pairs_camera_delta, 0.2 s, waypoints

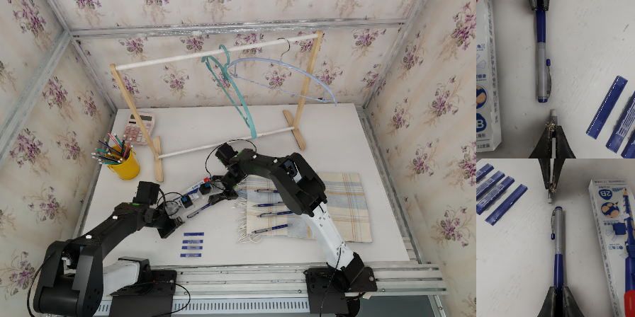R -96 159 982, -60 71 36, -55 -70 46, 8. L -203 223 933, 43 30 85, 52 69 -51, 5. Camera 923, -2 -54 -84

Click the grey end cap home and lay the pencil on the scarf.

R: position x=+5 y=+5 z=+3 rotation rx=+0.4 ry=+2.4 rz=-0.9 grip=-8 | L: position x=-3 y=-11 z=+4 rotation rx=+1.5 ry=-1.3 rz=-0.3 grip=-5
